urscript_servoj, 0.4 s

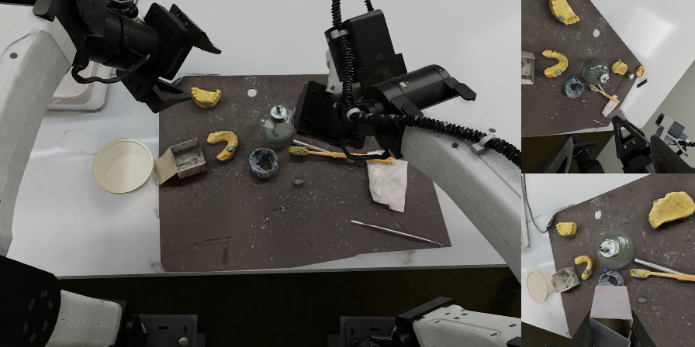R joints 22 81 63 -42 -12 36, 310 -55 148, 37 37 -85, -9 -90 -43, 29. L joints -6 91 90 -67 32 -53, 340 98 233, 27 -55 -79, 57 -57 59, 71. Camera 3 6 698, 38 1 -93, 1 -100 -1
servoj([0.3921, 1.4209, 1.1017, -0.7336, -0.2012, 0.6294]) # right
rq_move(177) # right
servoj([-0.0969, 1.5831, 1.5689, -1.1731, 0.5547, -0.9213]) # left
rq_move(63) # left

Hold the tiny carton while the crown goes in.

servoj([0.3866, 1.3995, 1.0928, -0.7088, -0.2118, 0.6185]) # right
rq_move(182) # right
servoj([-0.1846, 1.6549, 1.4783, -1.0430, 0.7486, -1.2869]) # left
rq_move(65) # left
